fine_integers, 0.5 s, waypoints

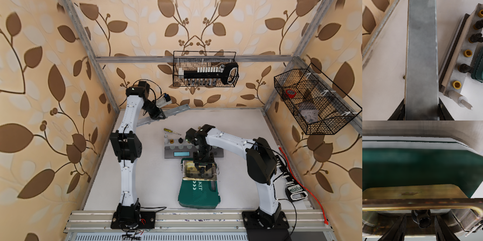R 218 -29 93, -25 1 -97, -5 -100 1, 40. L 482 186 223, 22 -52 -82, -91 -42 3, 38. Camera -144 71 879, 67 1 -75, 0 -100 -1
21839,-2854,9285,-31141,762,4006,4032,48215,18599,22260,22902,-14544,6892,3759

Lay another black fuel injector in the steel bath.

21114,-3180,13262,-31098,658,3942,4098,48204,18594,22275,22916,-14529,6896,0
